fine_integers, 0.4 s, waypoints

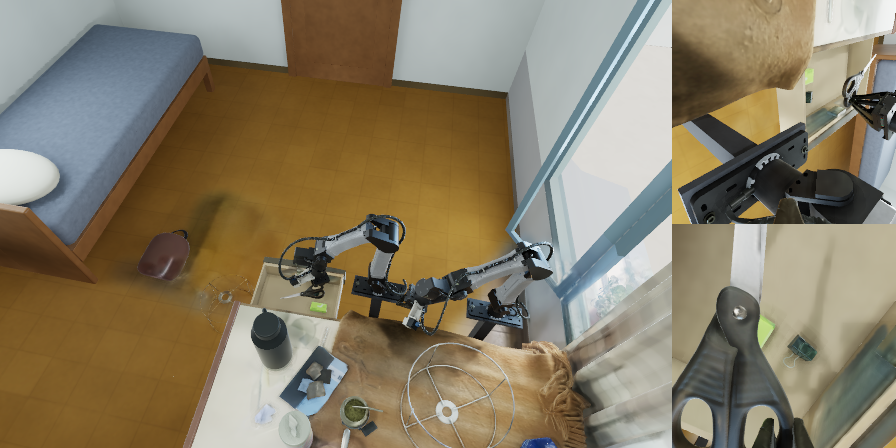R 47 -482 29, 8 -13 -99, -82 -58 1, 11. L 110 -148 140, 2 -71 -70, -3 -70 71, 0. Camera 787 -227 1500, -58 -13 -81, -22 97 0
4725,-48156,2868,27161,-14068,1978,1143,10995,-14767,14010,23503,-234,428,0

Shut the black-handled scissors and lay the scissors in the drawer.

5359,-54939,-378,25927,-15227,2488,0,11003,-14764,14024,23500,-233,435,0
